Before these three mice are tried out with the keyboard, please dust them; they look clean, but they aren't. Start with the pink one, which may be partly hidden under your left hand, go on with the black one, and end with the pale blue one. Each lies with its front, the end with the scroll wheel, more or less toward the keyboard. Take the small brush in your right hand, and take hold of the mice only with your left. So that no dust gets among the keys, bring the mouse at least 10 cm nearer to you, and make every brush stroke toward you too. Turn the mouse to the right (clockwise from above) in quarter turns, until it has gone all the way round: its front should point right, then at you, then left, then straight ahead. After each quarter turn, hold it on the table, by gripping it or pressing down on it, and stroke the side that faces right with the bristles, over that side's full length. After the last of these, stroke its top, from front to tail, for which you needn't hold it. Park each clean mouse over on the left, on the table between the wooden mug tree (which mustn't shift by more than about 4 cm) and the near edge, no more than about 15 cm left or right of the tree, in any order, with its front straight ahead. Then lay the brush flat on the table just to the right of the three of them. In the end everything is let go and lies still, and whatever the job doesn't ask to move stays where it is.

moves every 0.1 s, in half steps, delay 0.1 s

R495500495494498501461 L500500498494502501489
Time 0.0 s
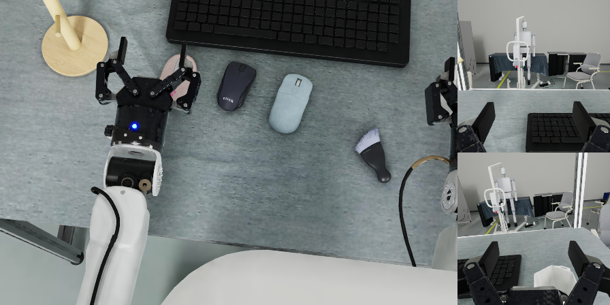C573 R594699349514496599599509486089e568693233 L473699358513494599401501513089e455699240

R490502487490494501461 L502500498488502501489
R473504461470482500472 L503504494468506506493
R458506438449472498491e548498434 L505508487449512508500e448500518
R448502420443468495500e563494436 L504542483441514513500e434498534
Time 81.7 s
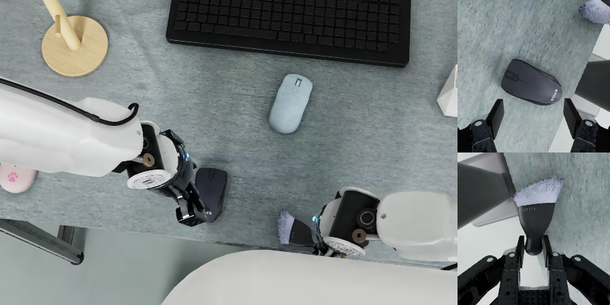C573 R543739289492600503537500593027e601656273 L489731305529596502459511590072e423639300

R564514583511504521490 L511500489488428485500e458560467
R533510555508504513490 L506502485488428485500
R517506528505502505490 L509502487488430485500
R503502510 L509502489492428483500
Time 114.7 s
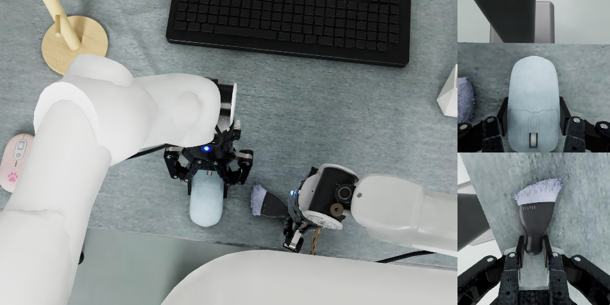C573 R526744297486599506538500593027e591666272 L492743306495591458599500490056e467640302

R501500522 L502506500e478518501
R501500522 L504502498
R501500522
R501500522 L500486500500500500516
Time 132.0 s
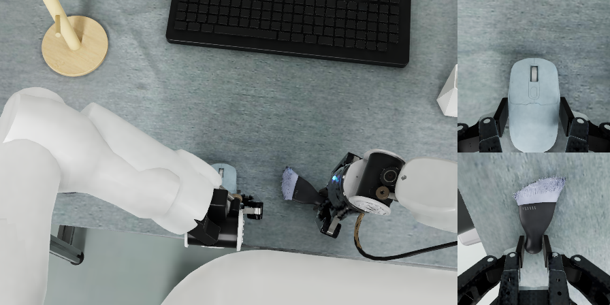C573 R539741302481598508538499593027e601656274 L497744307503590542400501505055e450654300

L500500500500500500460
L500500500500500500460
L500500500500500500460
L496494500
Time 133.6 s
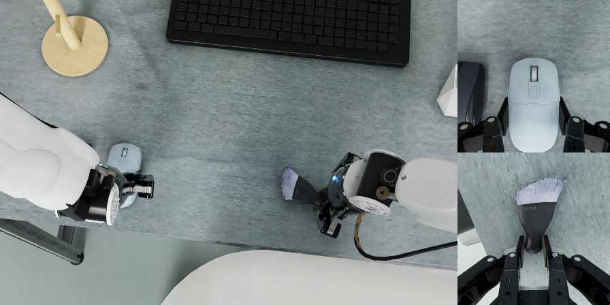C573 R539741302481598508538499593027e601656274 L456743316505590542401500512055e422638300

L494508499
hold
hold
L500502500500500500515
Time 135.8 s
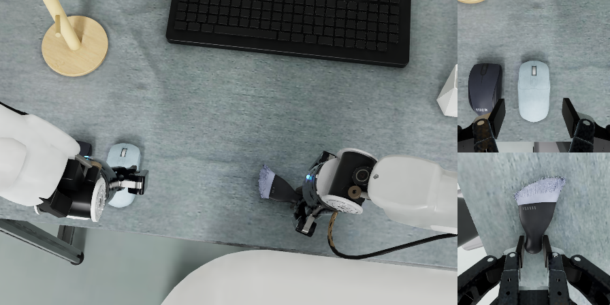C573 R524741303479597509535499594027e590659278 L455722312505590542401500511069e414623298

R371498501501494506490 L493488461
R371498499500494504490 L495496472
R375498499500494504490e395528500 L496500486
R377500499501494506490e396526492 L497502494e515490508
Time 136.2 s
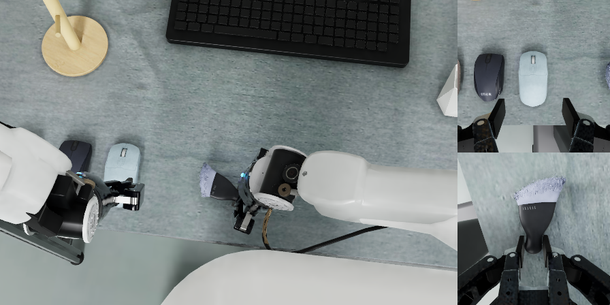C573 R499741305476597509532498595027e571664281 L454720306505590542401501511069e412622297

R409508495498496504490 Le519486510
R435512496 L500498504
R470512498500498502490
R487508495
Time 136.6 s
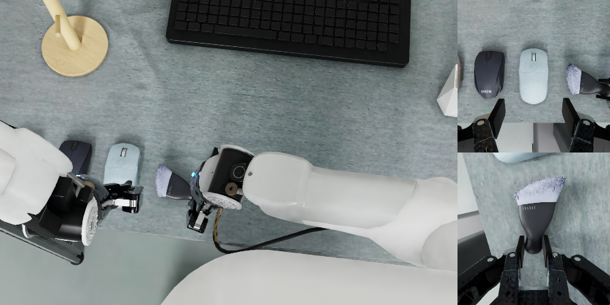C573 R485743304474596508530500595027e558667280 L454720306505591542401500511069e414621298

R500508500
R498508498 Le513490507
R498506496 Le515490506
R498506496
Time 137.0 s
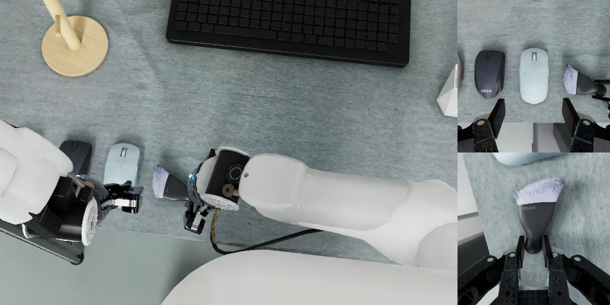C573 R485744305474596509530500595027e557667279 L454720306505591542401500511069e415621298

R500506498
R500504496
R502504496500500498529
R502504496500500498529
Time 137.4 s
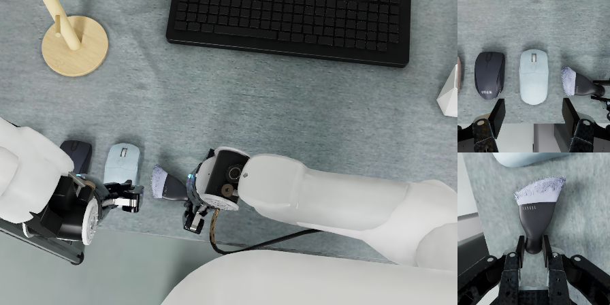C573 R485744305473596509530500595029e556667279 L454720306505591542401500511069e415620298

R502504496500498498525
R500500500500498500507
hold
Re499506494
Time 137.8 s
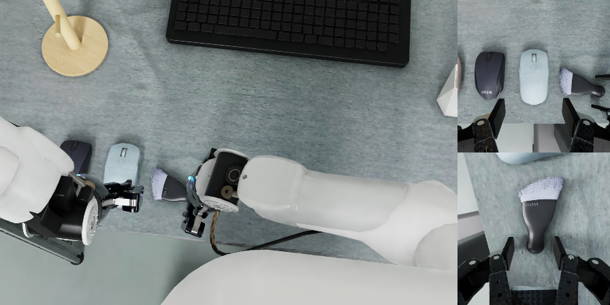C573 R485745304474596508529500596055e556667279 L454720306505590542401500511069e416620298

Re499506494
hold
hold
hold
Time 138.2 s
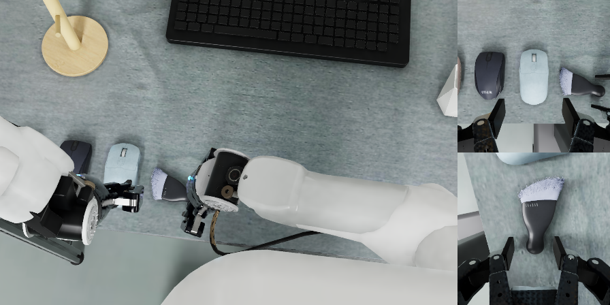C573 R485745304474596508529500596055e556668278 L454720306505591542401500511069e416620298

hold
R500490500
R500480500
R502440502
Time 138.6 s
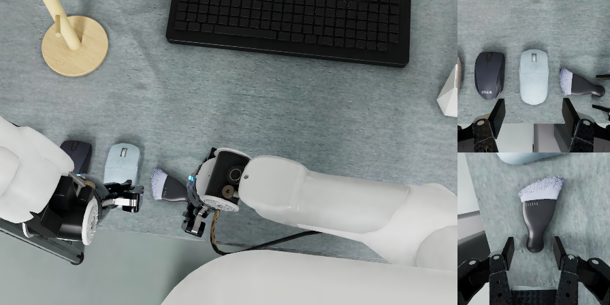C573 R485743304474596508529500596055e559667280 L454720306505591542401500511069e416620298

R508406503
R541390507
R573390507
R608426511e614476496
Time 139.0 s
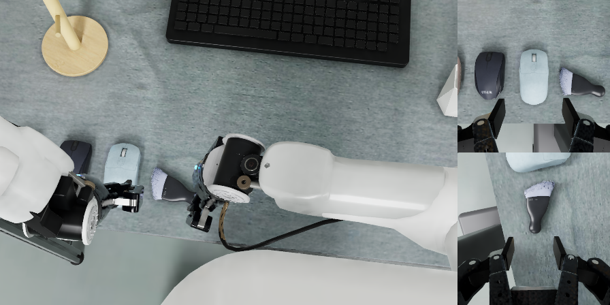C573 R493723303474596507529501596055e571662282 L454720306505591542401500511069e416620298

R626460509e620484478
R631490502
R625498503
R591500501
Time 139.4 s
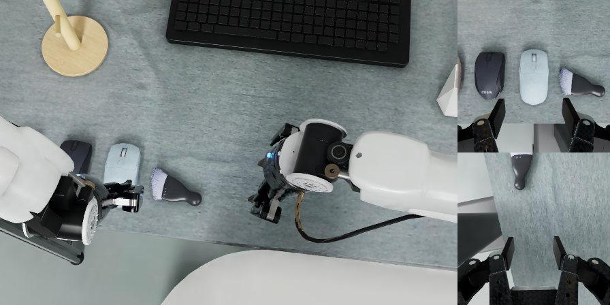C573 R518718305474596508528500596055e591657279 L454720306505591542401500511069e416620298

R561500501
R524498499
R508500499
hold
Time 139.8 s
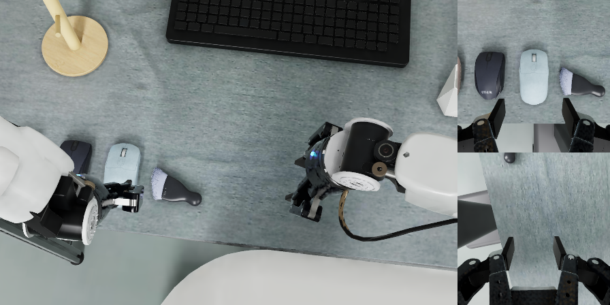C573 R526718305474596508529499596055e600655276 L454720306505591542401500511069e416620298

hold
hold
hold
hold
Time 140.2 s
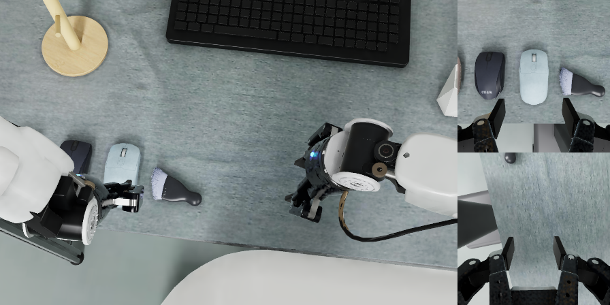C573 R526718305474596508529500596055e600655276 L454720306505591542401500511069e416620298

hold
hold
hold
hold
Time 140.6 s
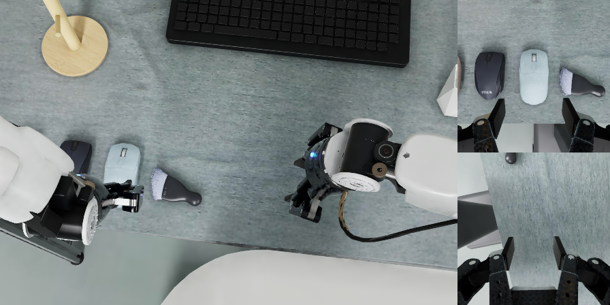C573 R525718305474596508529500596055e600655275 L454720306505590542401500511069e416620298

hold
hold
hold
hold
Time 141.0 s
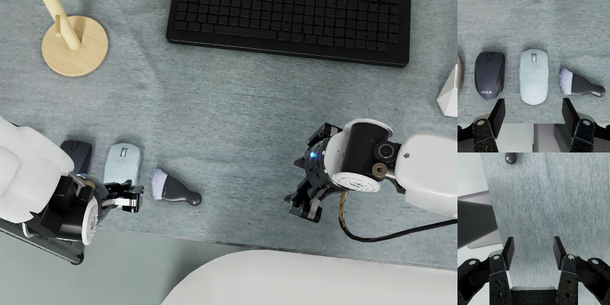C573 R525718305474596508529500596055e600655275 L454720306505590542401500511069e416620298

done
